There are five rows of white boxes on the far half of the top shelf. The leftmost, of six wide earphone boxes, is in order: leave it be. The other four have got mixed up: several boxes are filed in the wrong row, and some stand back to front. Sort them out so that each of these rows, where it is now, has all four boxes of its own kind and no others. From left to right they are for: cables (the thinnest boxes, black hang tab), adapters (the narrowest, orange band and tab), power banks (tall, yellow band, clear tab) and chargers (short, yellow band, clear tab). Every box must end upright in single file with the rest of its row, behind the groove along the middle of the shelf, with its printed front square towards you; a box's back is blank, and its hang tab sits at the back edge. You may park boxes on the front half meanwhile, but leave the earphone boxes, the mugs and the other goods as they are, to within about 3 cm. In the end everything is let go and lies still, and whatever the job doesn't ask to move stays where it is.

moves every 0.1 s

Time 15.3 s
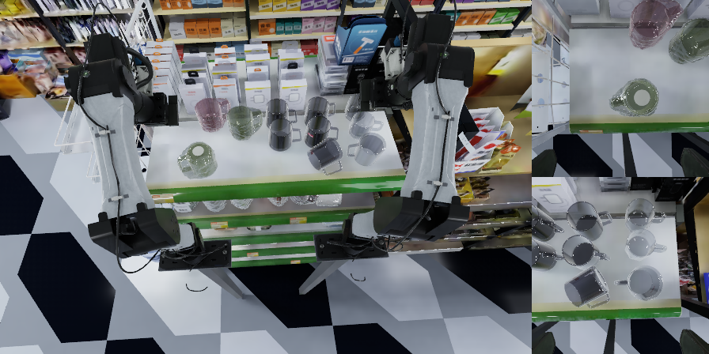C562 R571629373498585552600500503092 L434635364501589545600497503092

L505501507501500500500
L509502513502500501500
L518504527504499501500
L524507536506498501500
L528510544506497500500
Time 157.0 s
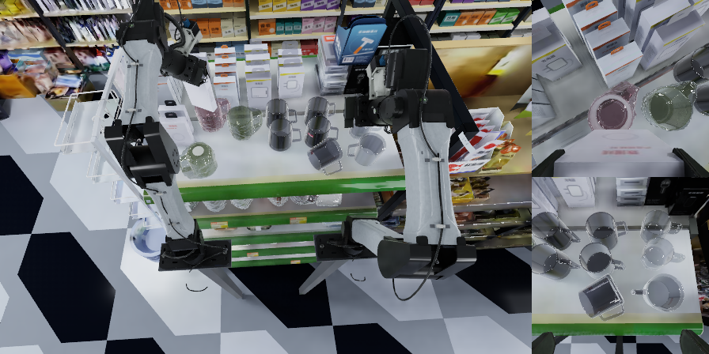C562 R563635369495576565600502506092 L452644410532583546587494450078

L550484458506541500500
L552484457507542500500
L551486457507542499500
L548487457508541499500
L547488457508540499500
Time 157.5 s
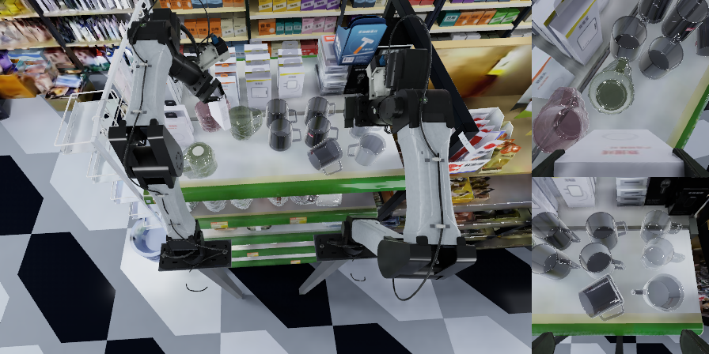C562 R563635369495576565600502506092 L468645395550584523553491416078

L545491458508540499500
L542493459508540499500
L535503465508539498500
L529512471507538497500
L520527478505537497500
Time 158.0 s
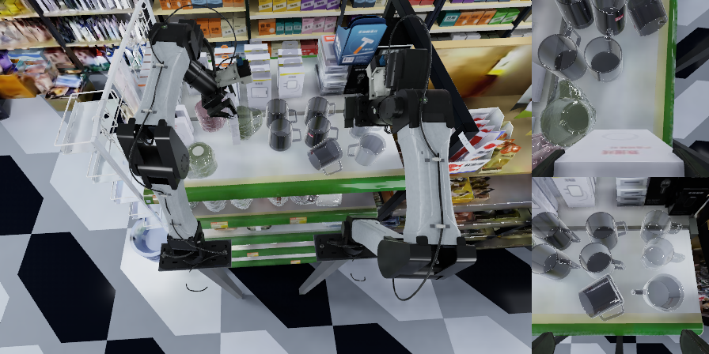C562 R563635369495576565600502506092 L479648383555584503514495401078

L514538484504537497500
L510547489502536497500
L509549490501535497500
L508543491502530497500
L507539491503525497500
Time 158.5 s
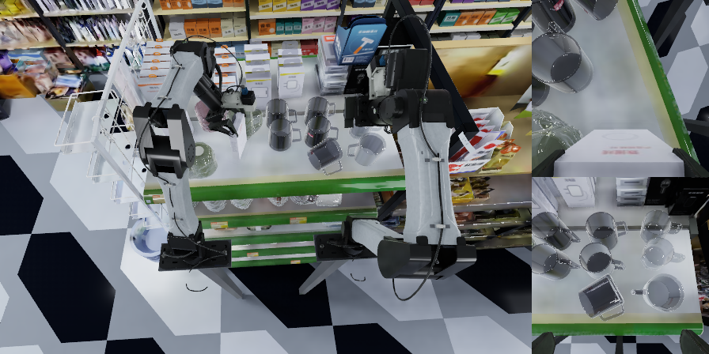C562 R563635369495576565600502506092 L481666379553583480473494404078

L506530492503516497500
L506525493502510498500
L506514493501506499500
L506507493500504499500
L506502494500503499500
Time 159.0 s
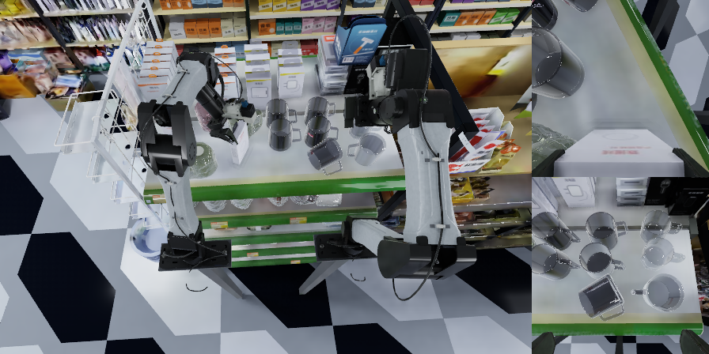C562 R563635369495576565600502506092 L480675379551583477462498408078

L506501494
L506501494
L506501494
L506501494
L506500495
L506500495
L506500495
L506500495
L506500495
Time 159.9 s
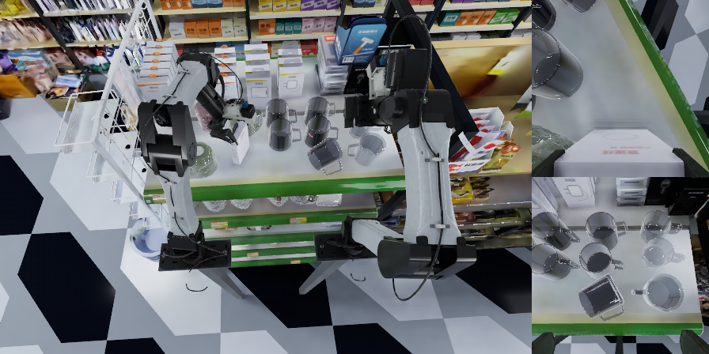C562 R563635369495576565600502506092 L481675378551583476461498408078

L506500495
L504499497
L502498498
L501497499
L501497499
L501497499
L501497499
L501497499
L501496500
L501496500
L501496500
L501496500
L501496500
L500501500
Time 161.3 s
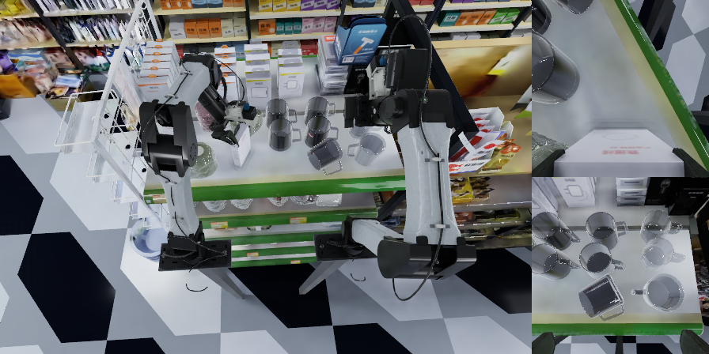C562 R563635369495576565600502506092 L482676378551582475460497409078

L498505500
L498506499
L498505498
L498502499
hold
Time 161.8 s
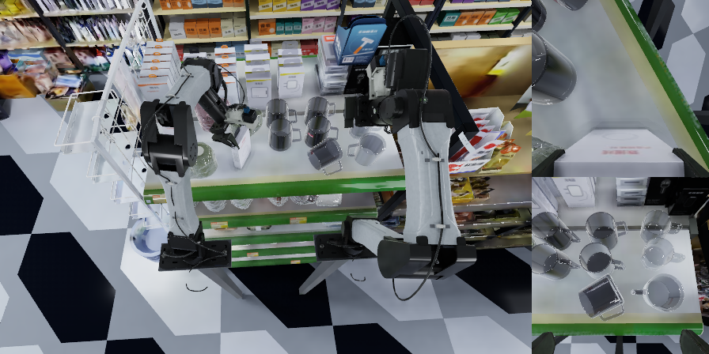C562 R563635369495576565600502506092 L482679377551582474459497409078

L499498500
L499498500
L499498500501499499515
L499498500500499499515
L499497500500499499509
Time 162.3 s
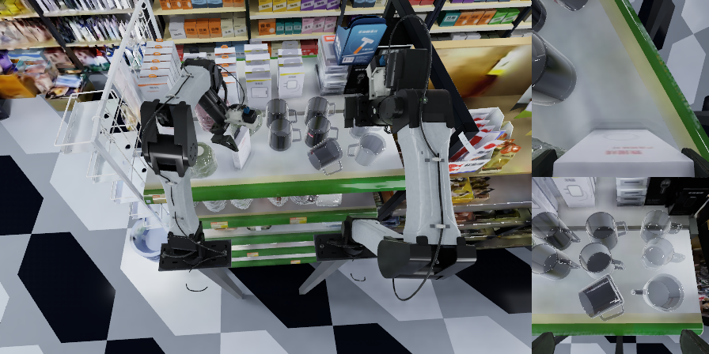C562 R563635369495576565600502506092 L482679377551582474459497409091

L499497500
L499497500
L498497500
L498488500
L498479501501498500500
L499467503502497500500
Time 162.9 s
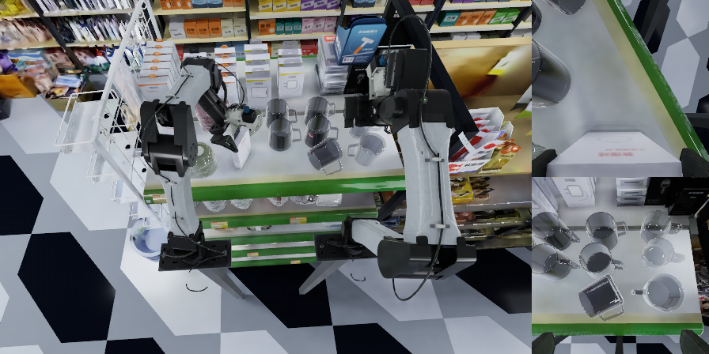C562 R563635369495576565600502506092 L482677375551581472459494409091

L499459508504495500500
L498452509505487500500
L498449511504480500500
L495441512503470499500
L492435515503463499500
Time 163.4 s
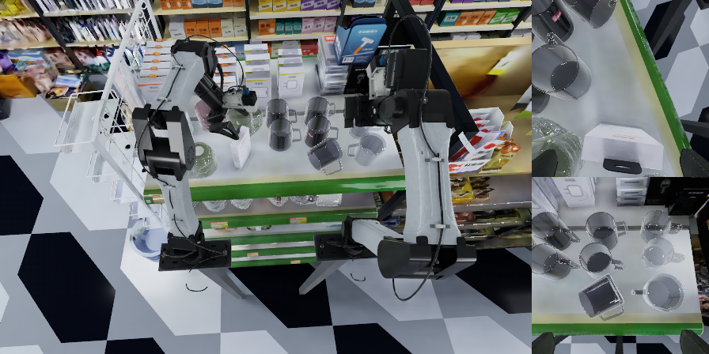C562 R563635369495576565600502506092 L482662378554582483475496403091

L484441527502457496500
L477449540501453494500
L469467551499453491500
L465480556498454490500
L464486558498456489500
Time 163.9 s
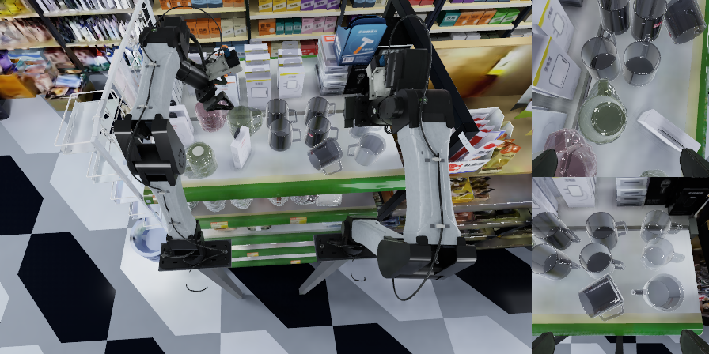C562 R563635369495576565600502506092 L473648398559578521529504404091

L464490558498458488500
L463495557498458487500
L462502558497458487500
L460511556495458487500
L457517556494458488500
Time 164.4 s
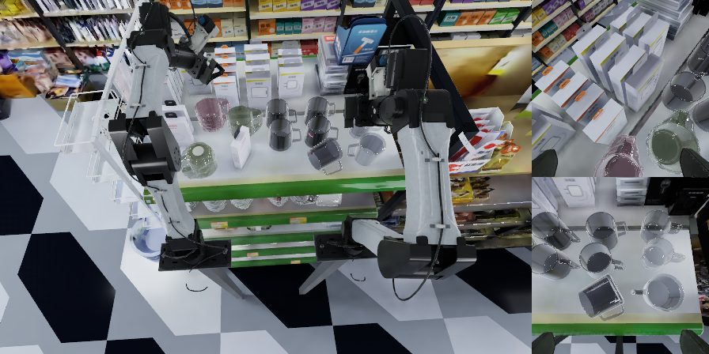C562 R563635369495576565600502506092 L462641421553565555566508426091

L455520557494457489500
L454519557496456490500
L452515559499455492500
L451508560502455493500
L451506560504456495500
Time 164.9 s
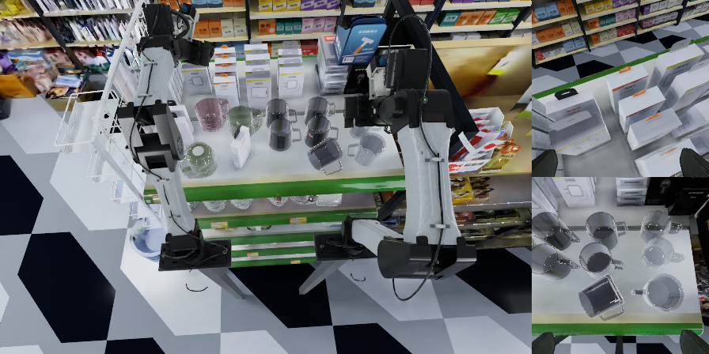C562 R563635369495576565600502506092 L446647448525558577595500470091

L452508558505458496500
L462523545501466498500
L470538532498474499500
L478543520496483500500
L483542514496488500500
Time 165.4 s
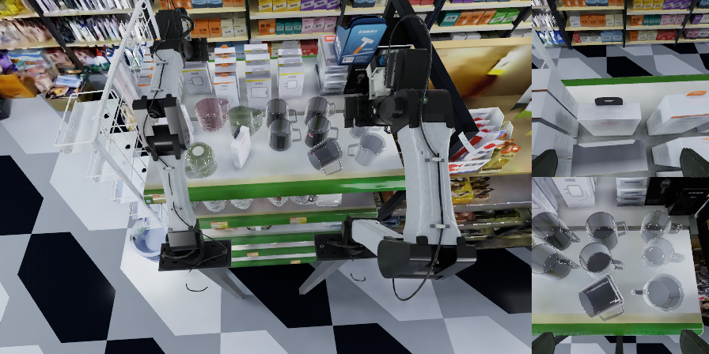C562 R563635369495576565600502506092 L436660462502560580600498499091

L486533509496492501500
L487530506496494501500
L489524505497495501500
L489518504498495501500
L490513503499495501500
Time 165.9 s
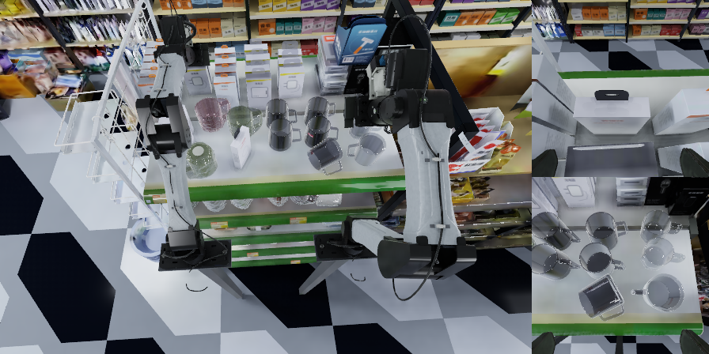C562 R563635369495576565600502506092 L436666463501562578600498500091

L490512503499495501500
L490513502498495501500
L489513501498495501500
L490513501498495501500
L490513501498495501500
L490513501498495501500
L490513501498495501500
L490513501498495501500
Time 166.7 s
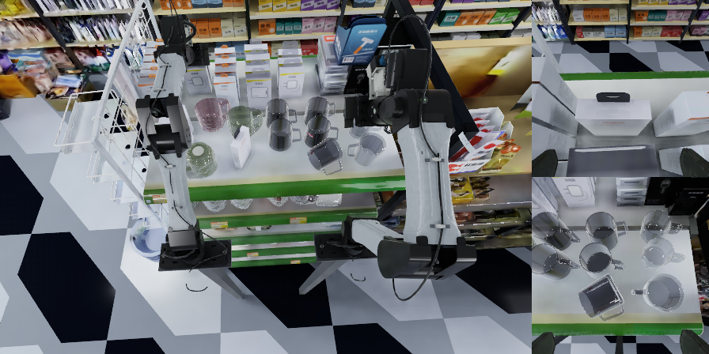C562 R563635369495576565600502506092 L435666463500561579600498501091

L492513501498496500500
L494512501498497500500
L496508501
L497504500
L497502500
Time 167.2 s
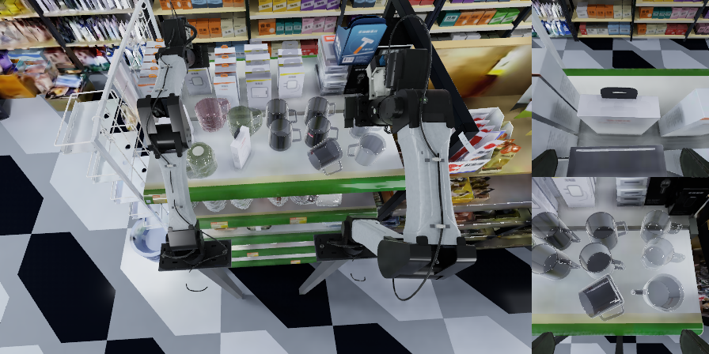C562 R563635369495576565600502506092 L434669464498563578600499504091

L498502500
L498500500
L498500500
L498500500
L498500500
L498500500
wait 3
L498507500
L498515500
L498520498
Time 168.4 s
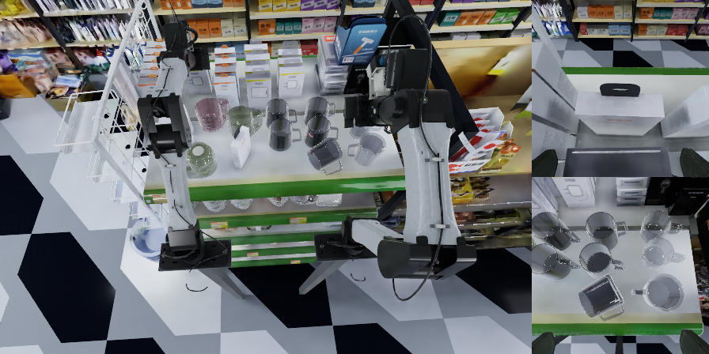C562 R563635369495576565600502506092 L434672464498562578600499504091

L497519498
L497515499
L497514499
L498518497
L499517498
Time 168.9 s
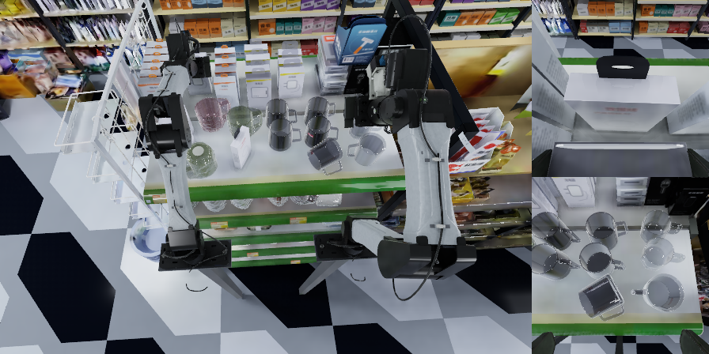C562 R563635369495576565600502506092 L433679464497562578600499504091

L499511499
L499506499
L499502500
L499502500
hold
L499502500
L499502500
L499502500
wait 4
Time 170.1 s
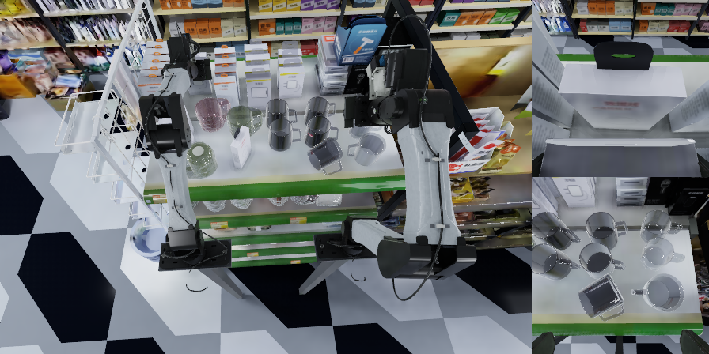C562 R563635369495576565600502506092 L433682463497563578600499505091

hold
hold
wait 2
L500499500500499500494
L499499500500499500494
L499499500500500500488
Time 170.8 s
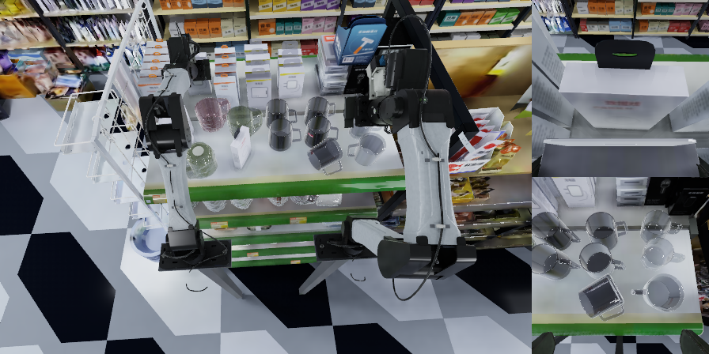C562 R563635369495576565600502506092 L433682463497563578600499505087

L500499500500500500488
L500499500500500500488
L500499500500500500488
L500499500500500500494
L500499500500500500494
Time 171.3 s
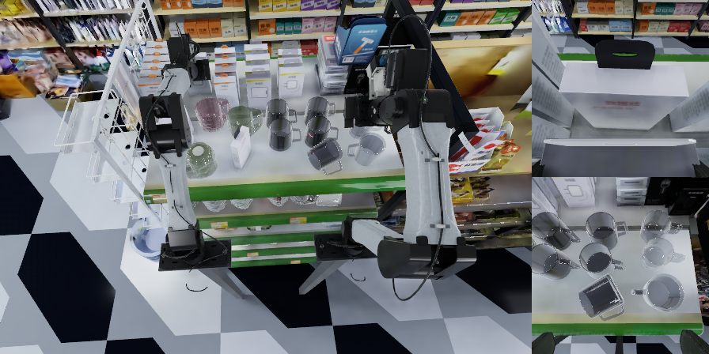C562 R563635369495576565600502506092 L433682463497563578600499505083

L500493499500500500494
L501486498500500500504
L501475495
L501464492
L501453487
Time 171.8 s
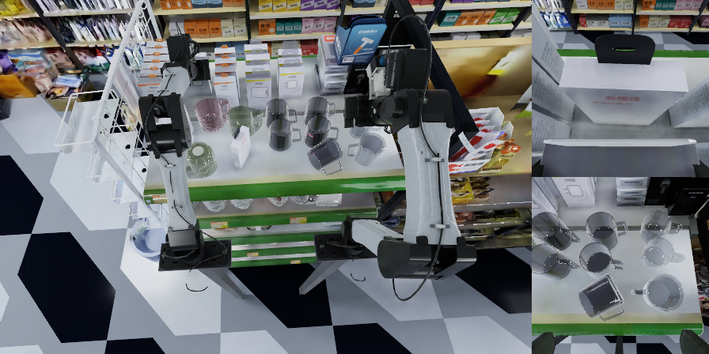C562 R563635369495576565600502506092 L433682462497566575600499505083

L501441483504500500500
L501429481506500500500
L501418479509500501500
L502408477510500501500
L502407474510500501500
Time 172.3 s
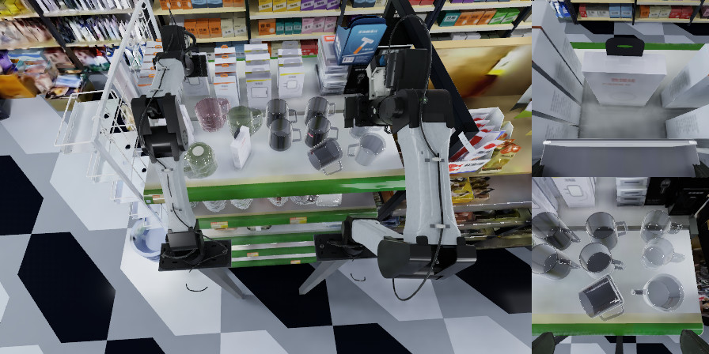C562 R563635369495576565600502506092 L434673454497570572600498505084

L502409471510500501500
L502409469511500501500
L502412461511500501500
L503416453510500501500
L515425448509500501500
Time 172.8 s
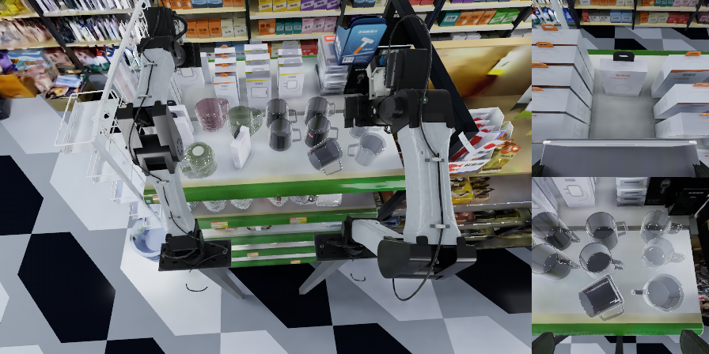C562 R563635369495576565600502506092 L434650440497568573600499505084

L528433448510500501500
L547449462510501501500
L566461476510501500500
L575472486510501500500
L572477489510499500500
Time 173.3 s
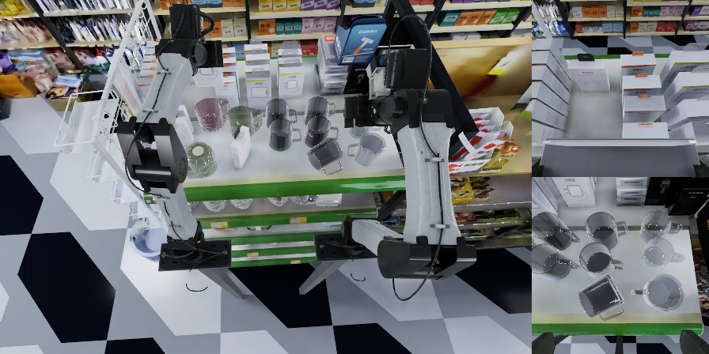C562 R563635369495576565600502506092 L457641431500564577600499501084

L566476488510497500500
L562471490511495499500
L562473491511495499500
L562475494511495499500
L564476498512495499500
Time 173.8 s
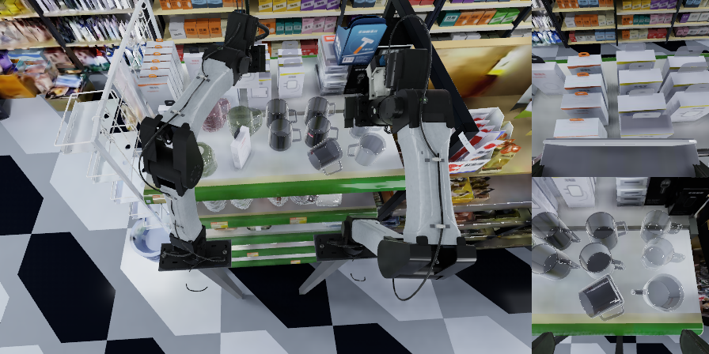C562 R563635369495576565600502506092 L486641428500559581600501499084

L564475499512495499500
L565473499512495498500
L564471498512495497500
L563475500512495497500
L561480503511496497500
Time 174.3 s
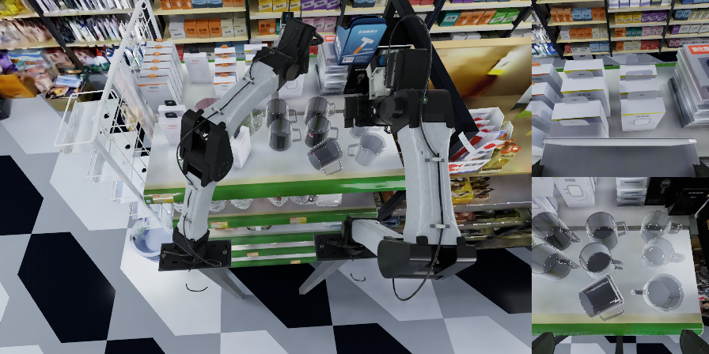C562 R563635369495576565600502506092 L516641430500552585600502499084

L542496516509496498500
L523510527506496498500
L506522528502496498500
L498525526500496497500
L495523519498497496500
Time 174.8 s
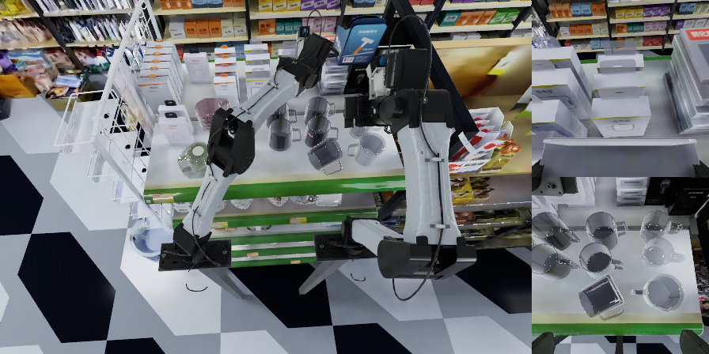C562 R563635369495576565600502506092 L525656438497554584600504501083

L499520514497499495500
L503517510496500495500
L505518509496500495500
L505516509498500495500
L504515508499500495500
